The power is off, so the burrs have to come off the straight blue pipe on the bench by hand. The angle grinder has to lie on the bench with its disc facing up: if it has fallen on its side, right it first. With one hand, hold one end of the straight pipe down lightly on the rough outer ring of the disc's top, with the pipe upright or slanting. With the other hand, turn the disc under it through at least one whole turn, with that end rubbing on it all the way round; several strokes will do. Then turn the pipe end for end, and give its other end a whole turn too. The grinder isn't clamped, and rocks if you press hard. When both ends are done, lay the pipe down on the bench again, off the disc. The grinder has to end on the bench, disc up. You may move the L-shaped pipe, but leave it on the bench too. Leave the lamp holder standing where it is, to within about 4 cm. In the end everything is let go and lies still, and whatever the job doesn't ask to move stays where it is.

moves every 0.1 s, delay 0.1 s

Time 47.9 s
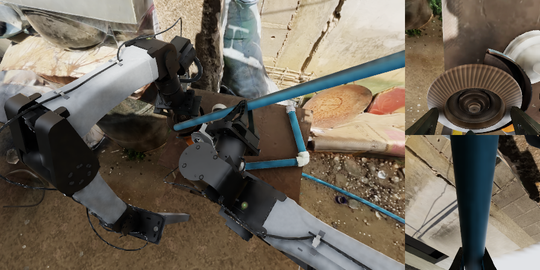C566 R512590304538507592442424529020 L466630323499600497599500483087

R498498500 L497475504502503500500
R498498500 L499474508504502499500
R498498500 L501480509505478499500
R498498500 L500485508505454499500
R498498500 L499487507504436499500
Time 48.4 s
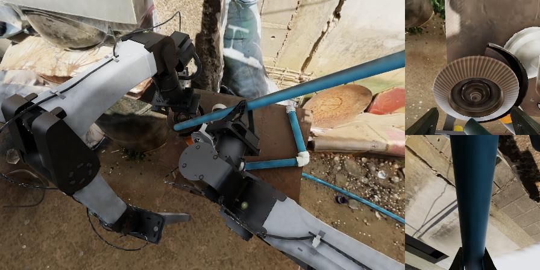C566 R512590304538506592442424529020 L466627322498600496599501489087

R498498500 L499488507504428499500
R498499500 L500496507504446499500
L499502507504466499500
L498507505503483499500
L496509501501491500500
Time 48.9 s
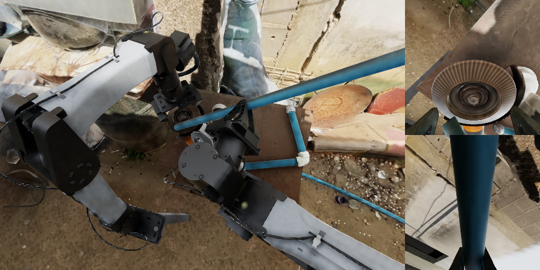C566 R512589304538506592442424529020 L466628323500600497587501549087

L496507500500495501500
L496505500500496501500
L495506500499497501500
L495508499498498502500
L494511498498498502500
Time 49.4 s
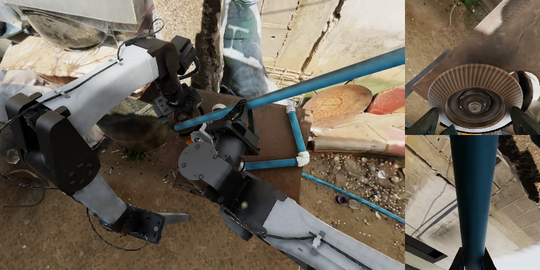C566 R512589304538506592442424529020 L466630323500600497584502554087

L494512498497498502500
L494512498497498502500
L494512498497498503500
L494512498497498503500
L494512498497498503500
L494512498497498503500
L494512498497498503500
L494512498497498503500
L494512498497498503500
L494512498497498503500
L494512498497498503500
L494512498497498503500
L494512498497498503500
L494512498497498503500
L494512498497522502500
L494512498497545502500
L494512497497561502500
